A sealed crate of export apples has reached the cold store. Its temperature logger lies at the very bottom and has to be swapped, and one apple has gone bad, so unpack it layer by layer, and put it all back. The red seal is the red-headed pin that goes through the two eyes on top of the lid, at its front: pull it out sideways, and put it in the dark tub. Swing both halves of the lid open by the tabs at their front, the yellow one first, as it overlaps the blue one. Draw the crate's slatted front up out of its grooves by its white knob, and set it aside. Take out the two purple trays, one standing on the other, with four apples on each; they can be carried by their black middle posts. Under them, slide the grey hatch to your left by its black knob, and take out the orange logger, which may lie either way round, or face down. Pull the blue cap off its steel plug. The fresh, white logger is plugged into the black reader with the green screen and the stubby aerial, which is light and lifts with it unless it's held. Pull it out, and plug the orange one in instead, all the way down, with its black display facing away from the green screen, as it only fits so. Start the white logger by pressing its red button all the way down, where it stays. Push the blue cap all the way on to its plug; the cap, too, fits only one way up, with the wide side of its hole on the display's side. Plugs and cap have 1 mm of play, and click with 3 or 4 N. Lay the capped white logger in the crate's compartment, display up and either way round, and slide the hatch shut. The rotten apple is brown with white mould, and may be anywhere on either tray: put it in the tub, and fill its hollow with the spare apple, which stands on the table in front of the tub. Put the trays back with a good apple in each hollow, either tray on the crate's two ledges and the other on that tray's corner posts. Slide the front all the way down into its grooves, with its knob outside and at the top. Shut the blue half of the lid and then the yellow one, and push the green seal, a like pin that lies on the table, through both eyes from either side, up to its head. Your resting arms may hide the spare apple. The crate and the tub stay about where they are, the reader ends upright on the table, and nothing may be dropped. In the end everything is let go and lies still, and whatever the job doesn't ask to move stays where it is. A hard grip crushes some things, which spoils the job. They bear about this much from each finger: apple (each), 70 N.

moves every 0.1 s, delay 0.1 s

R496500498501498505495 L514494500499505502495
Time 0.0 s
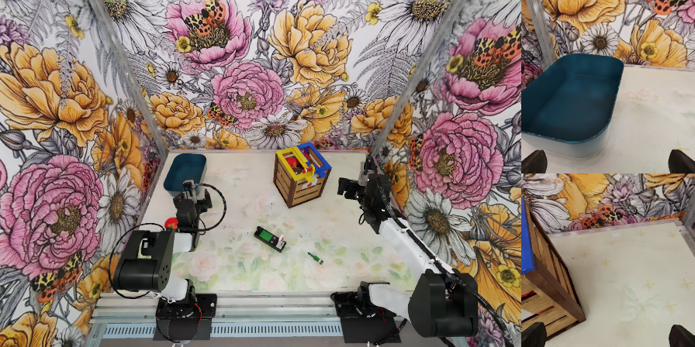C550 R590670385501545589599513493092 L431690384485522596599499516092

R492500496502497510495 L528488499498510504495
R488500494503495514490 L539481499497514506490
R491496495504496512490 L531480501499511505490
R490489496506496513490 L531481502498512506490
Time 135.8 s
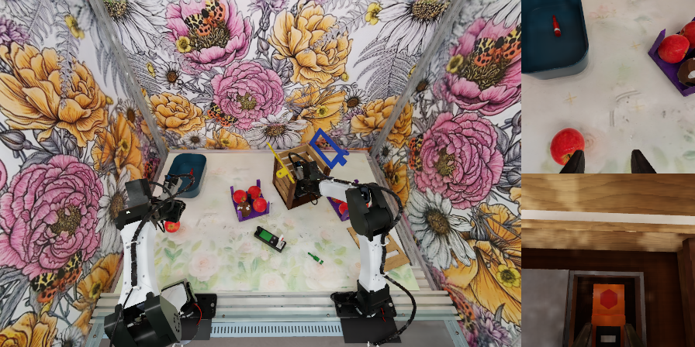C550 R544717413477578558592497539023 L428672355517575564597499475036

R499491501 L528508495507496502500
R499487502 L539511493510494503500
R499487502 L524505497509493502500
R499481502 L517502502511490502500
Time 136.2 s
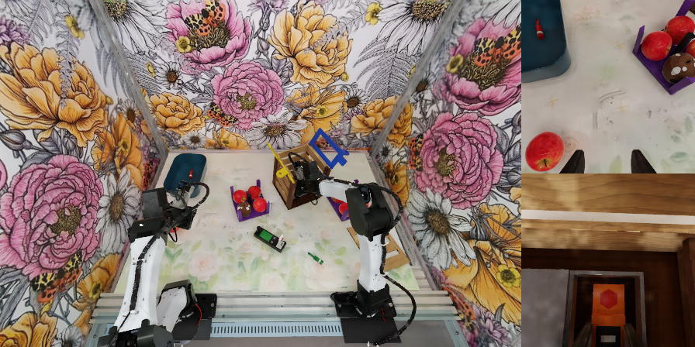C550 R544717413478579558592497539023 L439675352518572567596502472036

R499475502 L518501504512489502500
R499470502 L531504500513491502500
R499471502 L518499502511491501500
R502468494 L514495504513490501500
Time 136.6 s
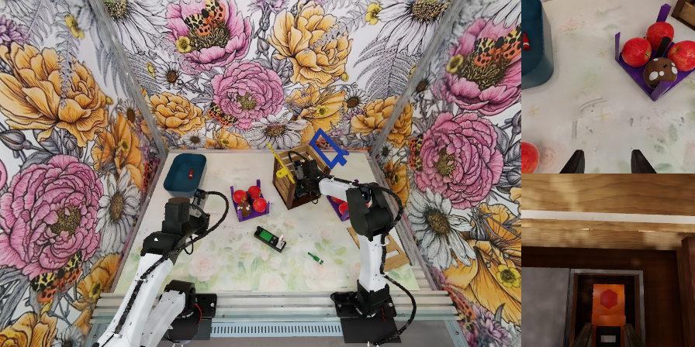C550 R544716413478580556592497539023 L451678349518566573595507471036

R505465486503500501500 L516494505515490502500
R507463479503500501500 L531496500516495503500
R506466483503500501500 L518494502514493501500
R506467482504500502500 L514491505515491500500
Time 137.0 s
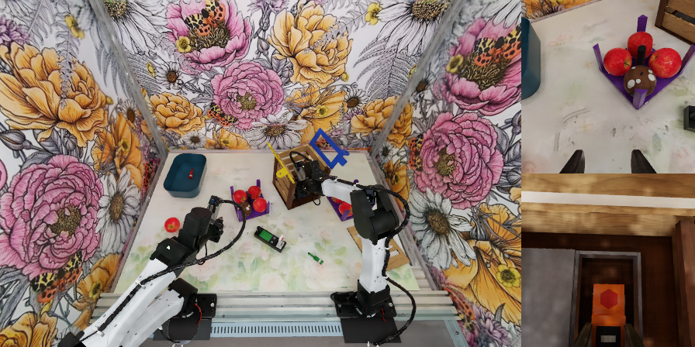C550 R546713408479581555592497539023 L464679347519558579594514468036

R508471477504500502500 L517490506516491501500
R511473469504500502500 L532492501517495502500
R507470482506500502500 L521492503514494501500
R507468485508500503500 L518493504514492500500
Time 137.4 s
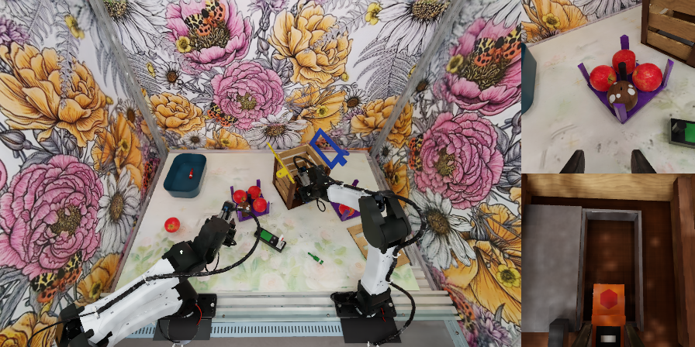C550 R550712397480583552592498539023 L475678345519549585592521467036

R508469483508500503500 L520491504515492500500
R511472474507500502500 L532490501517495500500
R507471484507500502500 L522490502514495499500
R505469487507500503500 L520490503514494499500
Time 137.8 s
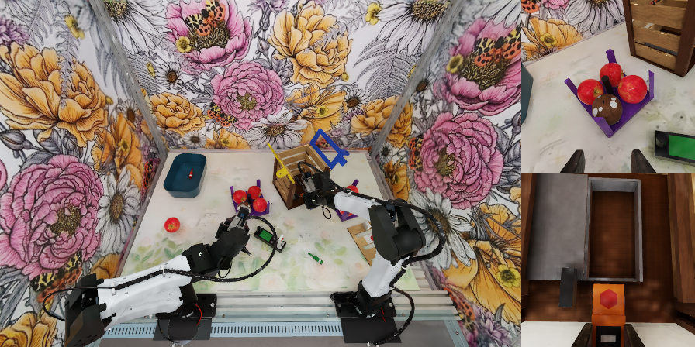C550 R553710389480582553592498539023 L484679345519541589591527469036

R505471485506501504500 L524488502515495498500
R507473477504502504500 L534489500516497500500
R505475484504502504500 L525490500513497500500
R500474487503503506500 L524486501514497499500
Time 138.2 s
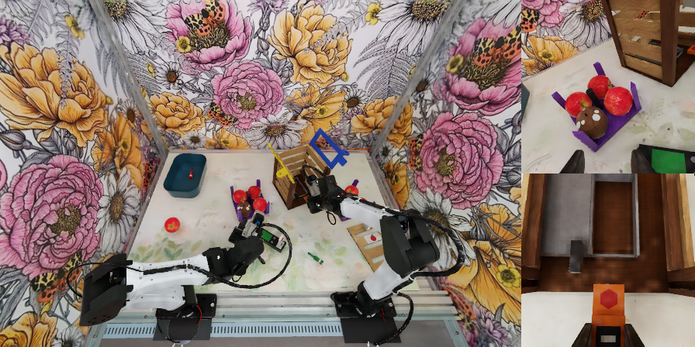C550 R555707383479581554592498538023 L494680344519533593590532470036

R496475487500505507500 L529482501515497499500
R494475482498506509500 L539485498516499501500
R495476486499505508500 L529484499513498499500
R491475487498506509500 L529479500513498497500
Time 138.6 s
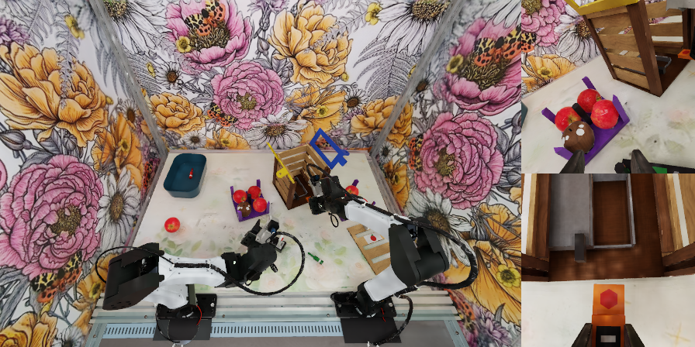C550 R556703380479581555594503533023 L505681343520524595587540471036

R487475487496507511500 L532477500514498497500
R484472486494509513500 L541481497515500499500
R485470492497507512500 L530485497512499499500
R484464494498507513500 L528484497512499499500
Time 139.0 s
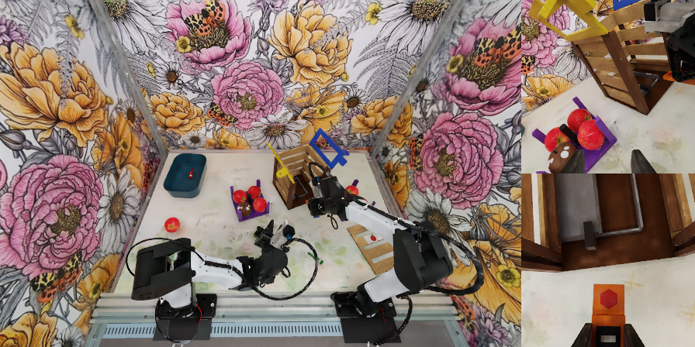C550 R554701375477584550596511525023 L516680342523513596585545473036

R483463493498508513500 L531481498513499498500
R481462490497509514500 L541484496514500500500
R484466492498507512500 L529488496511500500500
R484464490497509514500 L525486507509500499500
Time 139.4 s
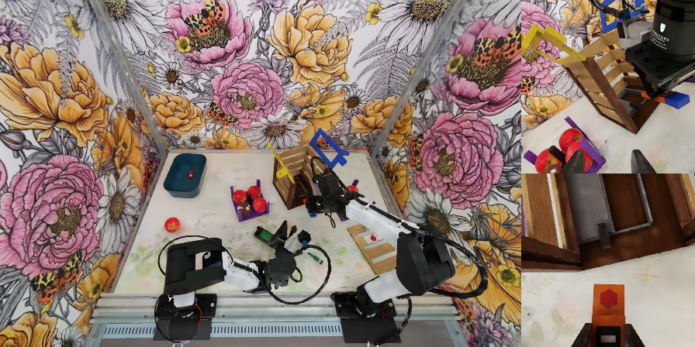C550 R550697373474584547597521516024 L528679341525503597583550476036

R483463489495510515500 L523484517508499498500
R482463489496509515500 L524487519507500498500
R480460488496510516500 L515494514505500500500
R482461487495510516500 L506497506503500501500
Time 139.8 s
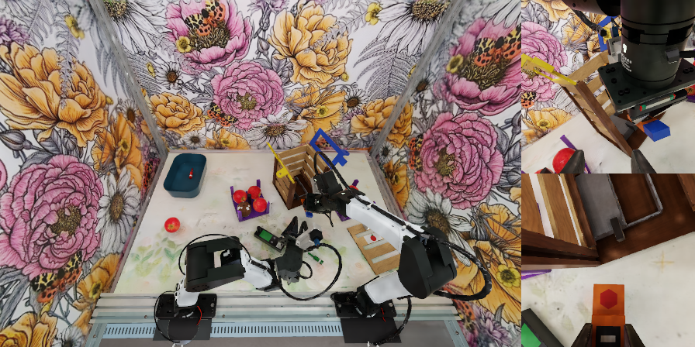C550 R546692370470585544595531504024 L535676345525496597584551480036

R482462487495510515500 L503497502
R487467491498507512500 L503498501
R488469491499506511500 L503499501
R490470492499505510500 L502500501
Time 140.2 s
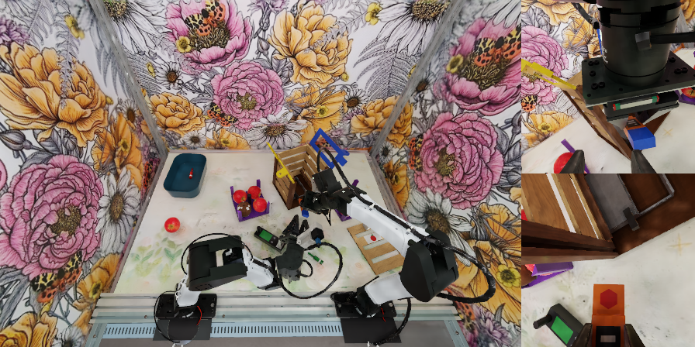C550 R543688367466585541591541491024 L536675345525495597583552481036

R489469493500505510500 L502501501
R489468494501504510500
R489468494501504509500
R489469494501503509500
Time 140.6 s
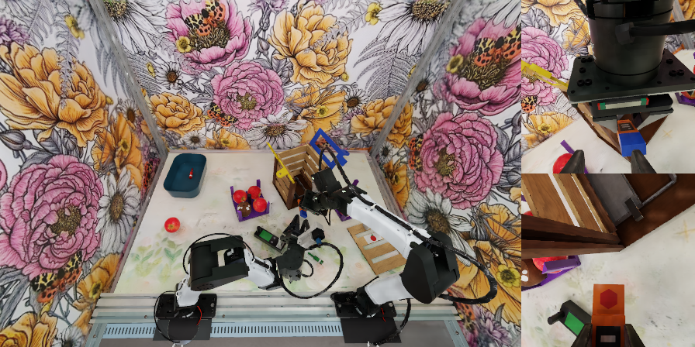C550 R541686366464585539588544485024 L537675345526494597583552481036

R489468494501503509500
R492471495502502508500
R494473496503501506500
R495474497504500505500
